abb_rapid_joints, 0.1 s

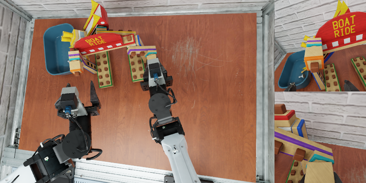R joints 23 101 45 46 8 2, 467 -137 179, 95 24 -18, 24 -97 -2, 31. L joints -54 91 65 -2 -66 -9, 361 67 274, 95 24 -20, 18 -94 -28, 61. Camera 318 -181 696, 9 17 -98, 7 -98 -17
T_ROB_R: MoveAbsJ [22.6,100.8,45.1,45.8,8.0,2.0], vmax, fine, tool0;
T_ROB_R: g_MoveTo 30.9;
T_ROB_L: MoveAbsJ [-53.8,91.4,64.9,-1.6,-65.6,-9.4], vmax, fine, tool0;
T_ROB_L: g_MoveTo 61.1;

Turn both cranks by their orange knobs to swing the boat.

T_ROB_R: g_MoveTo 0.0;
T_ROB_L: MoveAbsJ [-53.2,92.2,64.9,1.9,-67.2,-6.5], vmax, fine, tool0;
T_ROB_L: g_MoveTo 61.9;
